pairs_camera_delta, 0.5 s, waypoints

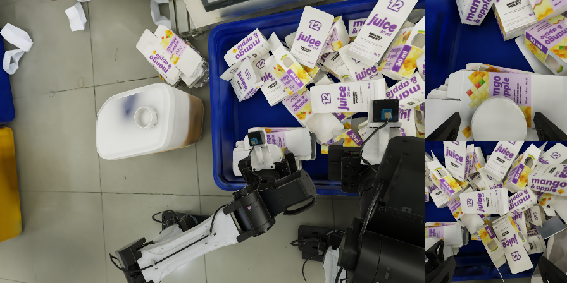R 270 6 486, 35 -50 79, 92 1 -39, 95. L 144 34 739, 21 -52 83, 92 -18 -35, 84. Camera 854, -37 3 -93

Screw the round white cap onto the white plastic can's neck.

L: position x=+3 y=+0 z=+3 rotation rx=+0.1 ry=+0.7 rz=+0.0 grip=-1
